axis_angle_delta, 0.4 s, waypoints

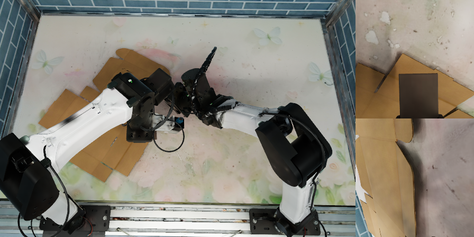R 379 53 41, 38 67 -63, -31 -55 -78, 22. L 230 111 114, -3 4 -100, -100 -8 2, 28. Camera 0 9 839, 36 0 -93, 2 -100 0

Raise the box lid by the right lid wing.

right position: -0.2 0.2 -1.2; rotation: 0.86 0.04 0.51 0.8; gripper: 2.2
left position: 0.8 1.0 0.5; rotation: -0.22 -0.32 -0.92 4.5; gripper: 1.5
